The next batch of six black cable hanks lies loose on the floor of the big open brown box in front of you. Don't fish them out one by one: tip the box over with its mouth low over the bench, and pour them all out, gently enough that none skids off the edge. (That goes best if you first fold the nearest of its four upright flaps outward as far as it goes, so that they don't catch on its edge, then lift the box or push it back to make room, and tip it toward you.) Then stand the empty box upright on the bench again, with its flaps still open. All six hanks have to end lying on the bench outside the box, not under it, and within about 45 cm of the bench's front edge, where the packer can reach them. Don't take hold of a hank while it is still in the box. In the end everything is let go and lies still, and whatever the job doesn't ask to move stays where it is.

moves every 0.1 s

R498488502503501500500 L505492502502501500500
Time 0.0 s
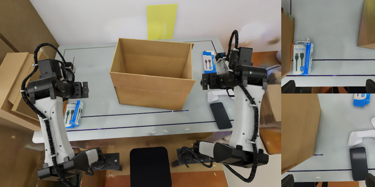C561 R581651347496588548600502504094 L426651337497587548600500506094

R496475504506502500500 L510485504504502500500
R490456508510505500500 L518472507507503500500
R482443510513506500500 L524462509509503500500
R472457508510507500500 L526465508508502499500
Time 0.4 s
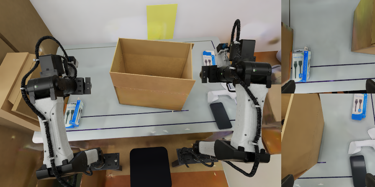C561 R576638351496581558600502504094 L432642340500582557600500500094

R467476505506509501500 L525473506506501499500
R468492503502510501500 L520482504503500499500
R470498505501512500500 L521486506503500499500
R471498507502513500500 L522488507503500499500
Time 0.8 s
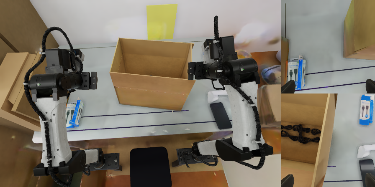C561 R561636352496580560600502503094 L441636343504579562600500495094

R472498508503512499500 L524489508503500499500
R472497509504513499500 L524491511504500499500
R472497510505512499500 L524492513505500500500
R473496509505512500500 L522493514505500500500
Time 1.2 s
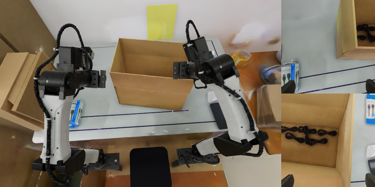C561 R548638355500580560600501499094 L450635345507578562599499490094

R485495507505511500500 L514492514506498500500
R489493507505510500500 L511492514506498499500
R491493506504509500500 L510492513506498499500
R488493505504507500500 L512493513505499499500
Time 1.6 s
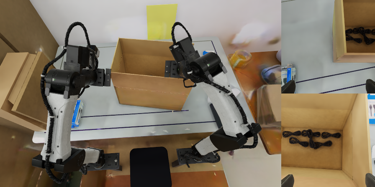C561 R541638357503578562600502493094 L455635348509576564599499488094

R490496503503506499500 L511494513505499500500
R495497502502506498500 L509495512504498500500
R497495501502505498500 L507494510505498500500
R498495501502505498500 L505493509504498500500
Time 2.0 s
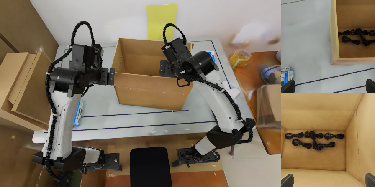C561 R537638358504578563600502491094 L458635349509576565599499487094

R498496500502504498500 L505494509504499499500
R497497500502504498500 L505495509504499499500
R498496501502504498500 L506494509504499499500
R501496501501504498500 L505494508504499500500
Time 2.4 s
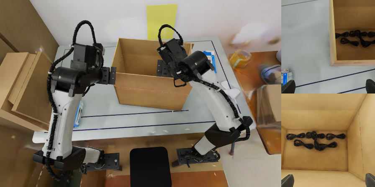C561 R534639358504578563599502490094 L460635350510575566599499486094

R504495500501503498500 L503495507503498500500
R506496499501503498500 L501495507503498500500
R506495499501503498500 L500495506503498500500
R506495499501503498500 L500494506503498500500
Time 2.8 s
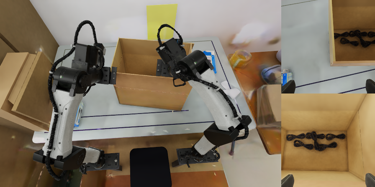C561 R534638358505577563599502489094 L460635350510575566599499486094

R505496499501502498500 L500494506503498500500
R503499499 L501495505503498499500
L500495504503499499500
L500495502
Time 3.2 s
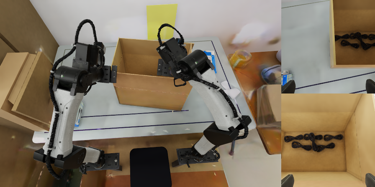C561 R536637358508577563599501487094 L460634352509574567599499488094

L500497500
L499498499
L500498499
L500498499
L500498499
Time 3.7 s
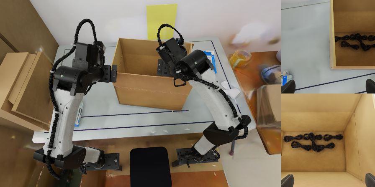C561 R536637358508577563599500487094 L460634352509573568599499488094

L500499499
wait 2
R500511504499500500500
R501523508497500500500
R501537512495500501500
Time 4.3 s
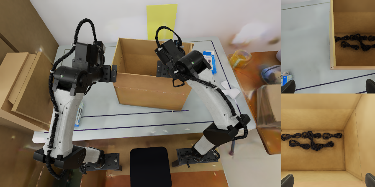C561 R535643359510579560599497487094 L460634352509573568599499488094

R500541514495500503500
R500527513498499505500
R496516492499498505500
R493509474499497505500
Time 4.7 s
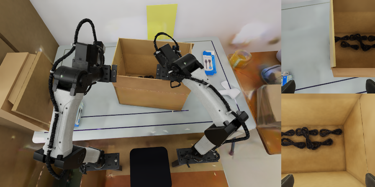C561 R536652361511582556599497485094 L460634352509573568599499488094

R494505474499497504500
R494503466498499504500
R496502462498500503500
R499503461497500502500
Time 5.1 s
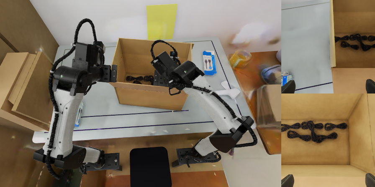C561 R532652352506582557599500489094 L460634352509573568599499488094

R504505457
R506510455498503499500
R507513460498503498500
R507518461498503498500
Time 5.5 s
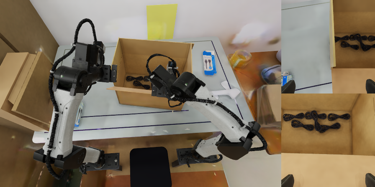C561 R529653340504582557600502490094 L460634352509573568599499488094

R510523463498504498500
R510522468499504498500
R509521472499504498500
R510521475500504499500
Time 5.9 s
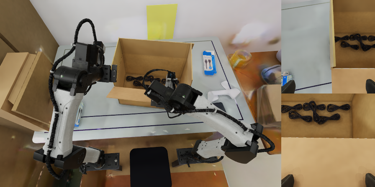C561 R528659332504583556599502490094 L460634352509573568599499488094

R516506482504503498500
R521490490508503499500
R528477496510502498500 L500501504
R535469500513502497500 L501502509
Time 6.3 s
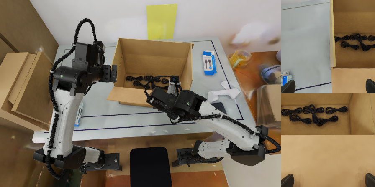C561 R531657329504578562599504488094 L460634352509573568599499488094

R535466501514502497500 L502502512
R541467504510501497500 L504504522501500500500
R546471506505500495500 L506506532
R548475507501500494500 L507509537502500500500
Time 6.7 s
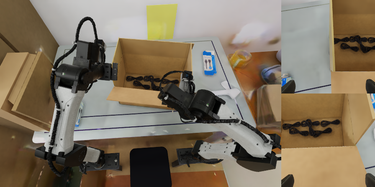C561 R542647331507571570599506484094 L461634356509573568599499488094

R545481511497498494500 L507509541
R540487514494495495500 L506508540503501500500
R533492516493493496500 L505507540503501500500
R518495524496491498500 L505507540
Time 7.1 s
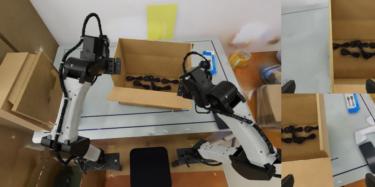C561 R558643337515574565598499478094 L463636365509572569599499488094

R504495534500489500500 L505508540
R497497542502489501500 L505508539
R494497548504490502500 L504511539
R494494551506491503500 L504513539
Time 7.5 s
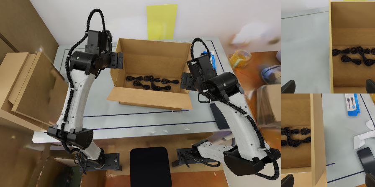C561 R561645347515577562598496481094 L464638374508571570599500488094

R495490551508492503500 L504514538
R496489552509493503500 L504516538
R497489553509493503500 L504516538500502499500
R498489552509494503500 L504517537
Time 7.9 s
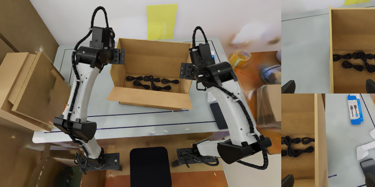C561 R562646361514576563598497483094 L465642383508571570599500489094

R499492552508494502500 L504518538499502499500
R499495551507494502500 L504519537
R500496548506495501500 L504519535
R499494537506495501500 L503517526
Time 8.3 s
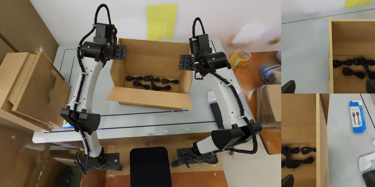C561 R563648375514576564599496484094 L467645391508571570599499489094

R498495531506495501500 L502516524498502499500
R499495527506496501500 L502513522
R500495527505496501500 L501515521
R500497526505497501500 L500520517496501500500
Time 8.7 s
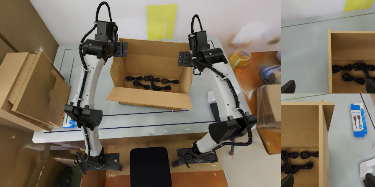C561 R563650381514576563599494485094 L467645396509569571599499488094

R499497523504496501500 L500521515495501501500
R499495520505496501500 L499521514495501501500
R499493519505497502500 L499522511495501501500
R500494518505497502500 L498523510494501501500
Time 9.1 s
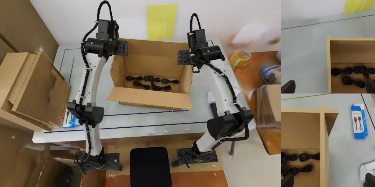C561 R563651384515576563599493485094 L468645399510569572599498488094

R500495518505497502500 L498523510494501501500
R500496517504497501500 L498523511494501501500
R499494515505497501500 L497524508493501501500
R499492513505497502500 L497522506494501501500
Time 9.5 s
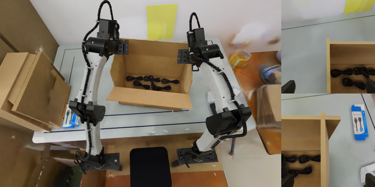C561 R563652386515577562599493485094 L468646401510569572599498488094

R499492510505497502500 L497521504494501501500
R499492510505497502500 L497520504494501501500
R499492510505497502500 L497521504494501501500
R499493510505497502500 L497519504495501501500
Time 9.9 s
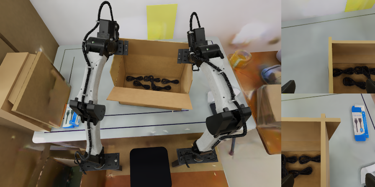C561 R564652387514576563599493486094 L468648401509571570599499489094

R499493509504497502500 L499514503496502500500
R498495507503498501500 L500507501
R498497504 L501505500
R498499502 L501502500
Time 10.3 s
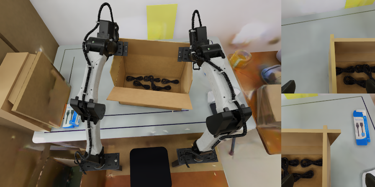C561 R563650389512574566599495487094 L467650402510572568599498487094

hold
hold
hold
hold
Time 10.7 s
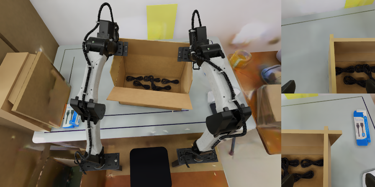C561 R563650389512574566599495488094 L467650402510572568599498487094

hold
R500500499500500500460 L501501500500499500460
R500501499500500500460 L500501500500499500460
R500501499500500500460 L500502500500499501460
